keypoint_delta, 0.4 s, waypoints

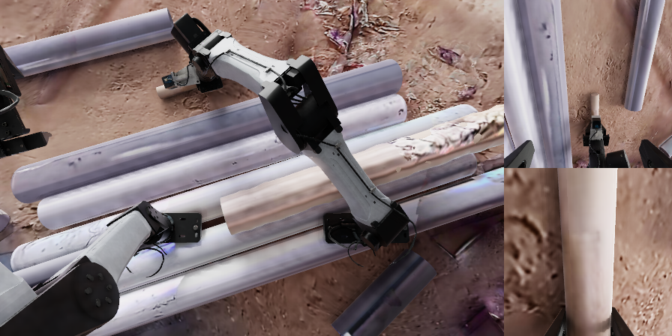R -155 677 388, -30 92 27, -28 -35 89, 37. L -358 359 161, -19 93 32, -27 -36 89, 95. Camera 707, -1 99 17, 100 1 0

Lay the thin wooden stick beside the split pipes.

R492488504487490526498498495 L500500500499500500500500500
